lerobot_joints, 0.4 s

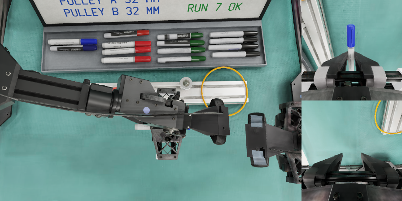R joints 31 -19 46 1 64 31, -116 -280 123, 1 -2 -100, 100 -1 1, 46. L joints -9 36 -18 0 74 -9, -74 -26 68, 1 4 -100, -100 0 -1, 13. Camera -130 1 681, 20 0 -98, 0 -100 -1
{"right_j1.pos": 30.8, "right_j2.pos": -19.1, "right_j3.pos": 45.7, "right_j4.pos": 1.2, "right_j5.pos": 64.4, "right_j6.pos": 30.6, "right_grip.pos": 69, "left_j1.pos": -9.0, "left_j2.pos": 36.0, "left_j3.pos": -17.7, "left_j4.pos": 0.1, "left_j5.pos": 73.8, "left_j6.pos": -8.7, "left_grip.pos": 20}

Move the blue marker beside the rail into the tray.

{"right_j1.pos": 30.8, "right_j2.pos": -19.1, "right_j3.pos": 45.7, "right_j4.pos": 1.2, "right_j5.pos": 64.4, "right_j6.pos": 30.6, "right_grip.pos": 70, "left_j1.pos": -8.9, "left_j2.pos": 34.5, "left_j3.pos": -17.5, "left_j4.pos": 0.2, "left_j5.pos": 73.7, "left_j6.pos": -8.6, "left_grip.pos": 0}
